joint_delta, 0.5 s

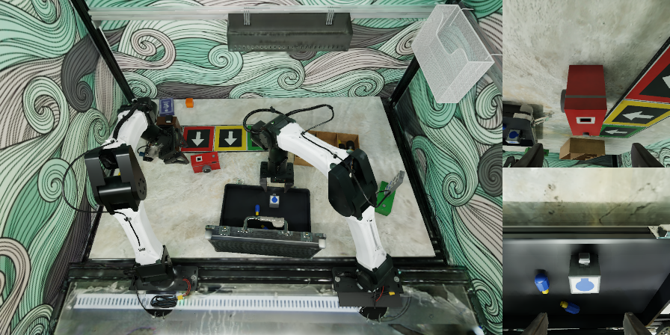R joints 40 126 110 -86 -11 42, 268 -37 89, -27 1 -96, -5 -100 1, 56. L joints 8 115 95 -69 29 -93, 396 279 107, 8 -48 -87, 98 18 -1, 65. Camera -136 26 888, 52 2 -85, 1 -100 -2

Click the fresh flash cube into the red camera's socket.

R510487399607496509501 L500500500500500500501
